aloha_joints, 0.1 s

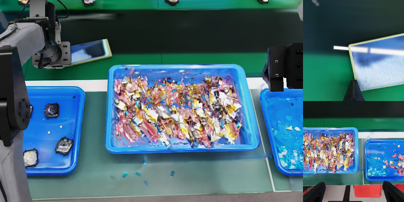R joints -13 77 99 -84 -5 -13, 277 -262 318, 48 -1 -88, 1 -100 2, 92. L joints 4 132 99 -35 -2 -1, 523 256 10, 36 6 -93, 8 -100 -3, 0. Camera 0 1 715, 48 -3 -88, -1 -100 3
[0.064, 2.305, 1.734, -0.619, -0.033, -0.019, 0.00, -0.232, 1.336, 1.730, -1.463, -0.090, -0.224, 1.00]

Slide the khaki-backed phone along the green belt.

[-0.009, 2.306, 1.729, -0.615, 0.005, -0.018, 0.00, -0.232, 1.336, 1.730, -1.463, -0.090, -0.224, 1.00]
